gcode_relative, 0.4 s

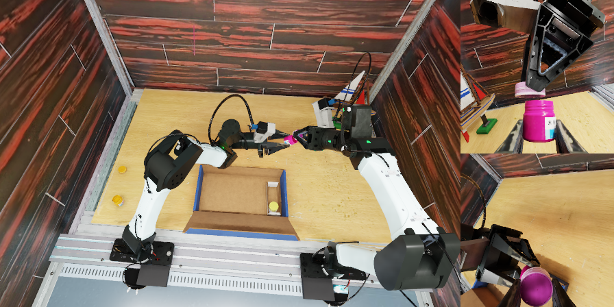R 335 -176 262, 56 60 -57, 41 -80 -43, 31. L 336 -139 225, -4 -99 16, -98 1 -21, 31. Camera -159 16 883, 55 3 -84, 7 -100 1

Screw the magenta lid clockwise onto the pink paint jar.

T1 G91 G1 X-4.4 Y0.5 Z-0.6 A0.0 B0.0 C0.0 S19.4
T2 G91 G1 X-0.6 Y-0.4 Z-0.8 A0.0 B0.0 C0.0 S19.1
